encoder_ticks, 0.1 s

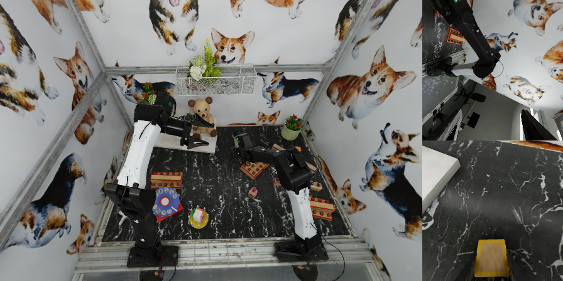R joints 22 130 85 0 4 5, 538 -92 23, 68 20 -70, 29 -96 0, 30. L joints -12 106 129 -90 75 -45, 300 70 419, -10 -96 -26, 33 -28 90, 67. Camera -130 71 884, 65 -2 -76, -3 -100 0
2300,3529,3020,2050,2096,2100,30,1911,3255,3515,1028,2896,1539,67

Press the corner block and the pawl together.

2300,3529,3020,2050,2096,2099,0,1911,3255,3515,1028,2896,1539,68
